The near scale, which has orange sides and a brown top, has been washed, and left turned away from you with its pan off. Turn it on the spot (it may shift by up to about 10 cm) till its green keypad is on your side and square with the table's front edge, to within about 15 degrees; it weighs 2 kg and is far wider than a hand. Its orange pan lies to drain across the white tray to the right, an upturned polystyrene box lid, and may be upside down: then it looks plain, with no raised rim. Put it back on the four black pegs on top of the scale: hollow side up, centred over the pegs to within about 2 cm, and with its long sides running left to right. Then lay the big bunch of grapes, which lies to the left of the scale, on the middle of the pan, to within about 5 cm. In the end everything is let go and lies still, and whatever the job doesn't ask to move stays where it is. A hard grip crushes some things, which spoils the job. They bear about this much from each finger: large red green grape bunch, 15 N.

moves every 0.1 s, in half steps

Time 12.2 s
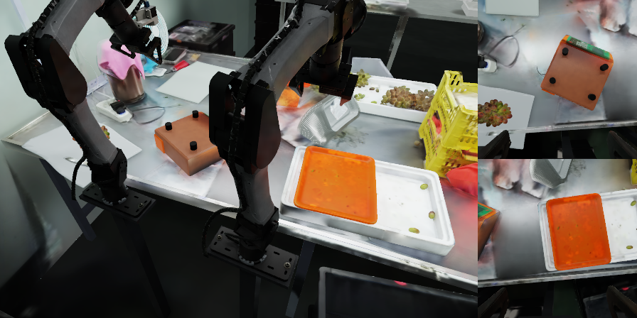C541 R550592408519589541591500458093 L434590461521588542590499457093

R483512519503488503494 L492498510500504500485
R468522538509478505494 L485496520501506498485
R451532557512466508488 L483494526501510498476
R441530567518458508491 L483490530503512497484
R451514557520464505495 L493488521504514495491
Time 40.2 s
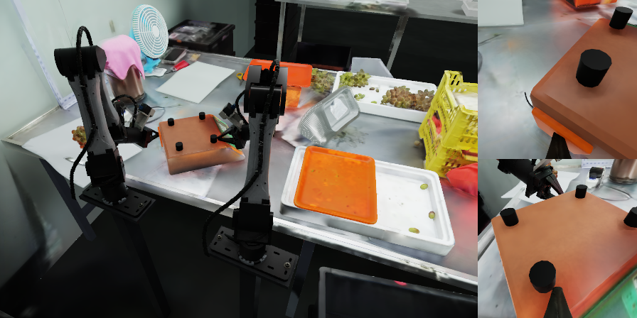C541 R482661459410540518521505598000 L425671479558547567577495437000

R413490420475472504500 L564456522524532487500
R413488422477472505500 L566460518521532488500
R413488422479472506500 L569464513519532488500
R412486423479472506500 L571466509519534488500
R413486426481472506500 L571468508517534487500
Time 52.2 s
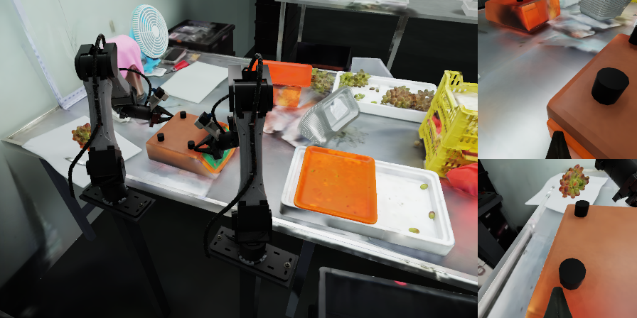C541 R463661444408537508512507599000 L436668504588539529530502405000

R470470519524500498500 L594528435465530479500
R469468521524500498500 L592530434465528479500
R471468524525500496500 L592530434464528481500
R472468526527500496500 L593530432464528481500
R474468527527502496500 L593532432464528481500
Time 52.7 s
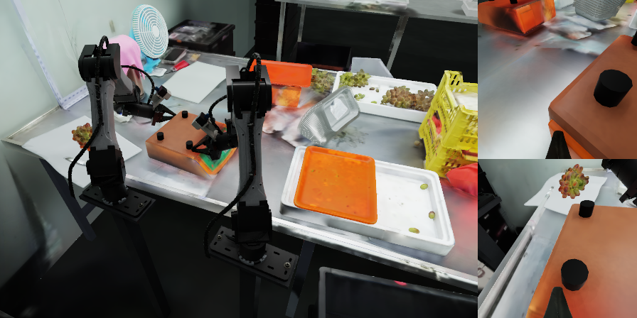C541 R461661443408538509513507599000 L438668506589539524525502403000

R475468530529502495500 L593532432463528483500
R474466531529502495500 L594532431462528483500
R476466534529504495500 L594534431462528483500
R478466535529504495500 L594534429462528483500
R479464537529504495500 L592536428461528485500
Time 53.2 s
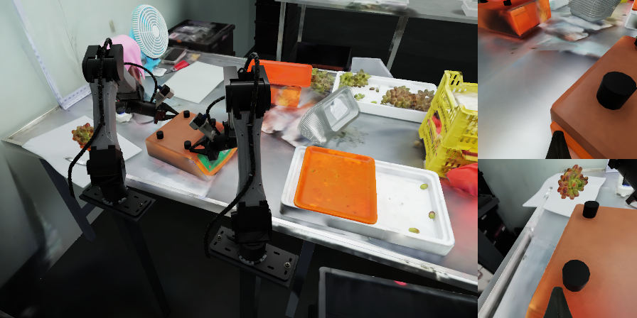C541 R460661443408538511515507599000 L441668508590539520521503402000

R500500500500500500500 L500500500500500500500
L500500500500500500500
L504502495
R501498504 L504500493
R509500511505504498500 L505500491494500498500
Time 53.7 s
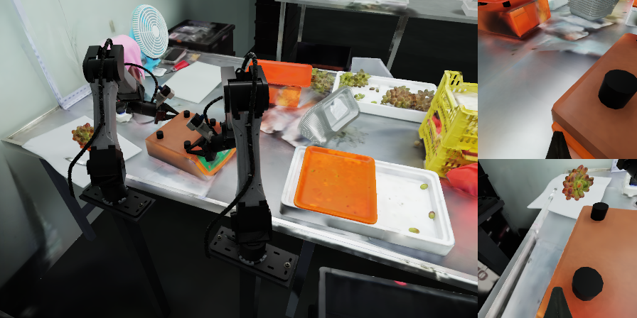C541 R458661441408537508512509599000 L441668508590539521520505402000

R514500515505506498500 L505500491492500497500
R513500513505504498500 L505500491492500497500
R509500511505504498500 L505498491492500499500
R508500509 L505498491492500497500
R506500508 L504498493494500498500
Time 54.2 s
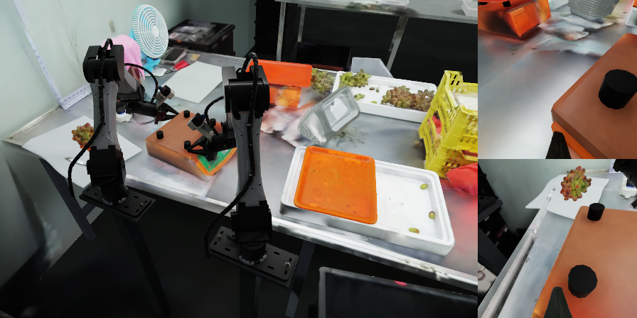C541 R458661442408537510513507599000 L441669508590539521520505402000

R502502505 L504498493
R503502503 L504498493
L504500493
L504500495
L504500495
L504500495
R516470497 L489480502497502501500
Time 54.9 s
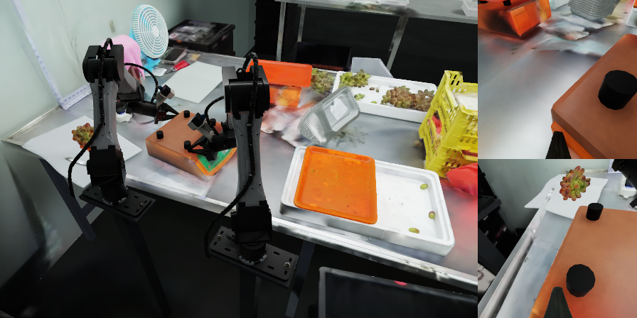C541 R459661443408537510514507599000 L441668508590539521521504402000

R530440493 L475462511497502503500
R528394493501502498500 L476424509495502509500
R515356494503502497500 L478394509497500514500
R501338498505502498500 L472390482497500520500
R495338496501502498500 L460402461497498527500
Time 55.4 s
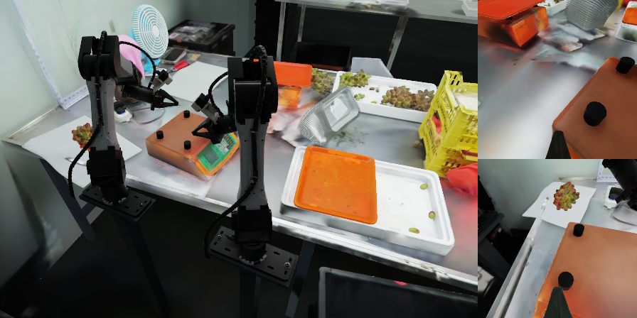C541 R464641444410540516518502598000 L440651507589543517518500402000

R511390512495504496500 L450450436495498526500
R528436531489504496500 L447496421493498525500
R534474537486504497500 L443526426492498523500
R540510543486502497500 L444534434495498521500
R540536543488500498500 L447526439499500521500
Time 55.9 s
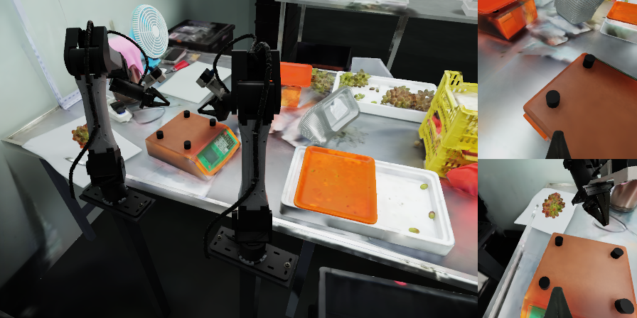C541 R470630454412543520523501597000 L435646492585551514518496402000

R539544547490498499500 L447520438502500520500
R539542552494498500500 L445516437504500520500
R541536554498498499500 L446516435504500520500
R540534556 L447518433504502520500
R538534555498498499500 L449520434502502520500
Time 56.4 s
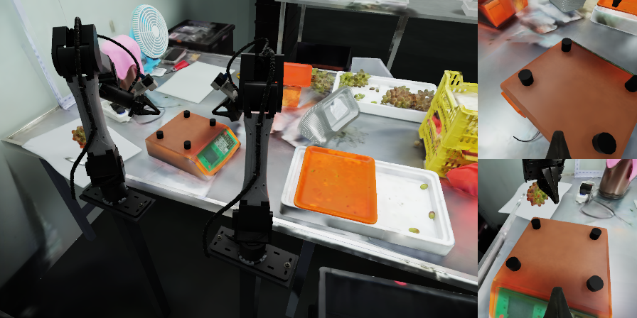C541 R480639467413545521525501597000 L429647477582556514519497402000

R538536555497500501500 L449520432500502519500
R538538551 L450520430500502519500
R539538552496500501500 L449520427500504519500
R541540554 L449518426500504519500
R539540552493500502500 L452520424498504518500
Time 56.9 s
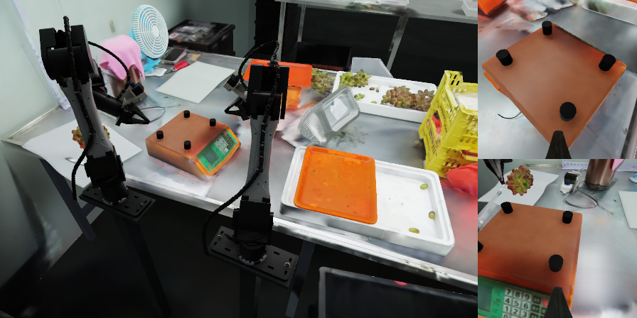C541 R490647481415547525527498596000 L422647463578561515520498402000

R536546548493500502500 L458530424495504520500
R534552543491500501500 L461540428495506521500
R531556538491500501500 L465548431492506523500
R521570524489500501500 L474566453492506523500
R511578506487502502500 L483576475494504523500
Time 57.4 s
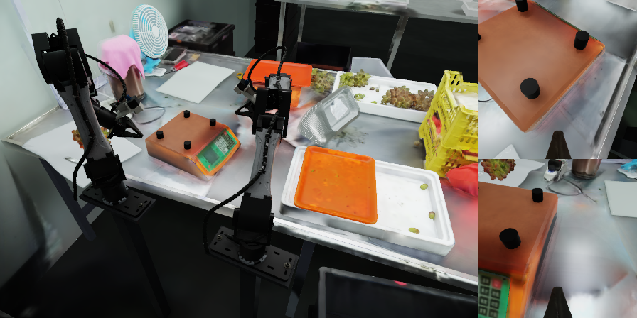C541 R498658493417548527529496596000 L420653450574566512519496402000

R502578494487502502500 L487580495497504522500
R498564495490502503500 L485572507499502521500
R496556499 L483564513498500518500
R494554498495502502500 L483558513496498518500
R493552496494502504500 L483552511497498516500
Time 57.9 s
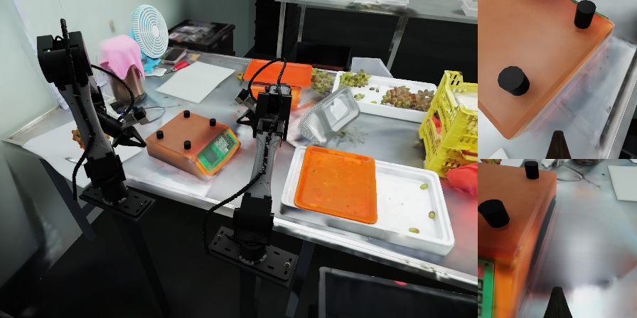C541 R499668493418550527530497595000 L421662450569571510518497402000

R492548493492502504500 L484548509495498513500
R492532497 L485544507495498513500
R492526497 L485542506494498511500
R491530495494502504500 L486540504494498511500
R491536490492502504500 L486538504494498511500
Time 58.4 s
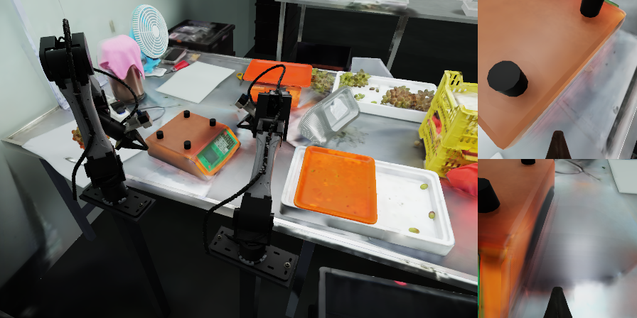C541 R499673493419551529531497595000 L422666451567573510518497402000

R491534490492502504500 L486536504494498511500
R491516495 L484532503495500509500
R490504499 L482528502495498509500
R491500497496498505500 L483526500495498509500
R489498496496498505500 L482524502495498509500
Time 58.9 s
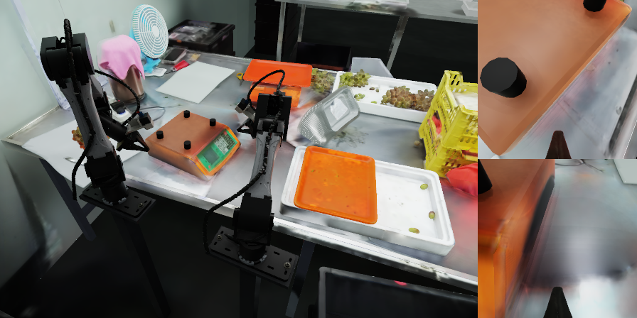C541 R500676493420552529532497595000 L422667451567574510518497402000

R489498496496498505500 L483522500495500509500
R489502494496498507500 L483522500496500507500
R492502493496498507500 L485518501497500508500
R493502496496500505500 L488510504
R493500496496500505500 L492504506
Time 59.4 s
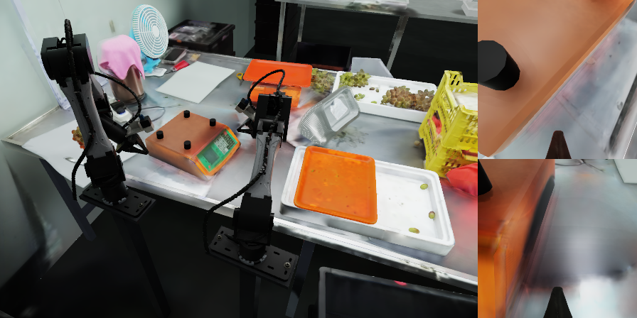C541 R499676493419552529532498595000 L421670450564576508518495402000

R493498496 L496500507
R497498497 L498498506
R497500497
hold
hold
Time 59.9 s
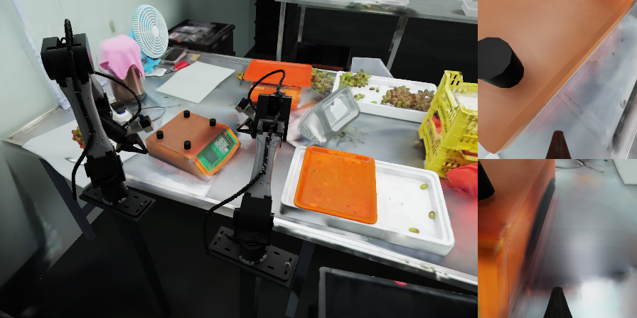C541 R499676492418551528533500595000 L420670451563577508518496402000

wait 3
R501496503
R501496503
hold
R494502485 L504506506
R489506471 L508512513
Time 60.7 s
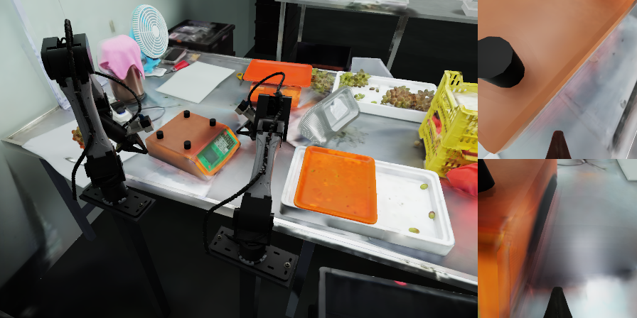C541 R498680490418551527533503594000 L420670451563577508518496402000

R487498470 L510510520
R491466495514500496500 L511506523
R493458508515498494500 L509498529507500498500
R488462504510498495500 L506494532510498497500
R485468501503496499500 L503490539516498495500
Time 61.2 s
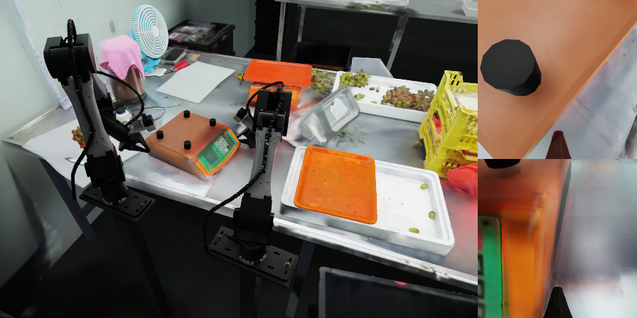C541 R497682484417550526533505594000 L421671455563577509518497402000

R480474491497496501500 L503484546523498495500
R478474490495494502500 L504482544523500493500
R475476485492494504500 L506482544525500494500
R474476483490494503500 L505478548528500493500
R471478480488494504500 L505476553530500493500
R470478477488494504500 L506474557532500492500
R467480474485492506500 L505472561534500493500
R465482471485492506500 L505470567537502491500
R462482468483492507500 L505468572539502492500
R461482466480492508500 L506464576543502491500
R458484462480492508500 L506462582546502490500
R459484459478490507500 L505462584546502490500
R460484457478490507500 L506462589546502490500
R461482453478488507500 L505462590546504490500
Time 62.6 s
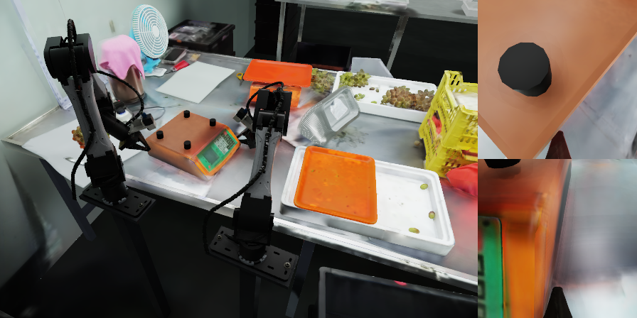C541 R497682484417550526533506594000 L421671457563577511519499402000

R462482449478488507500 L506460595546504490500
R464482443479488506500 L506460599544504490500
R463482441479486506500 L507462602544506490500
R464482439479486506500 L509462604546506490500
R464482439479486506500 L511462603546508490500
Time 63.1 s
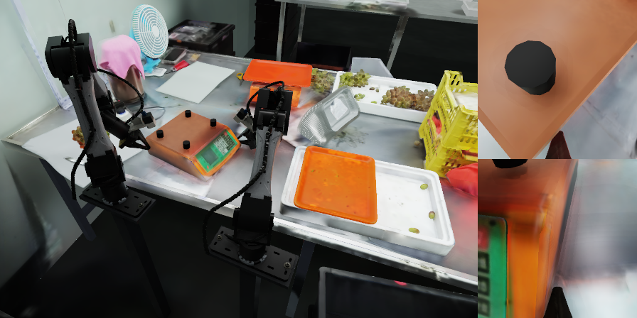C541 R497682482417551524532506595000 L420671459564577509518497402000

R464482437479486506500 L513462604546508490500
R463482435479484506500 L513462604546508490500
R463482435479484506500 L516462601544508490500
R463482435479484506500 L519462599544510490500
R463482430477486507500 L521464600544510490500
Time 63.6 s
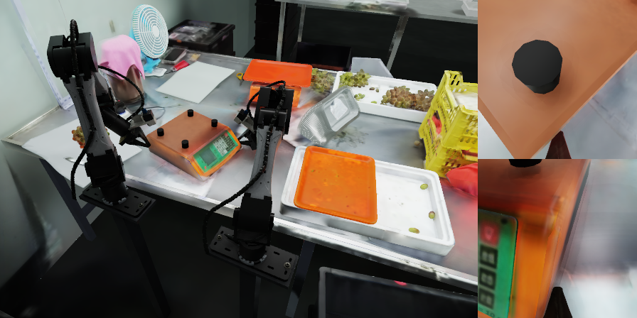C541 R498681480418552523529504596000 L420671462563577508517496402000

R463482428474486508500 L523464601544510490500
R461484428472486507500 L524462597542510487500
R459484427472486507500 L525464595541510486500
R460484425470486509500 L527464594541510485500
R459484423470486509500 L530464593541510485500
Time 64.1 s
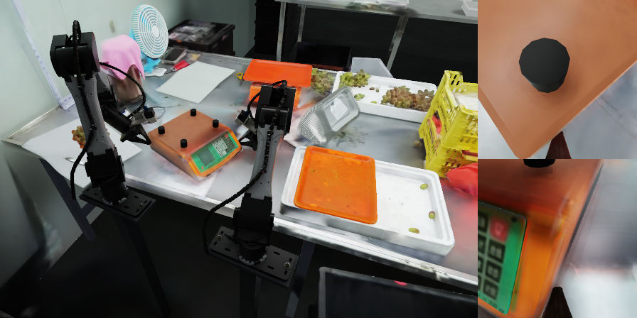C541 R499681477418554521527502596000 L419671466563577506515496401000

R457484422470486509500 L532464591541510485500
R457484422470486509500 L535464590539510484500
R455484421470486509500 L537464589539510484500
R455484421470486509500 L538464587537510483500
R453484421468486508500 L539464583536510481500
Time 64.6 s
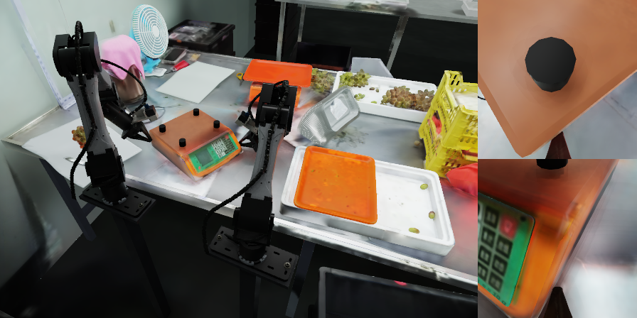C541 R500680475419555520525501597000 L419671470563578505513496401000

R453484421468486508500 L542464582534510480500
R500500500500500500500 L500500500500500500500
R500500500 L500500500500500500500
hold
R496500499
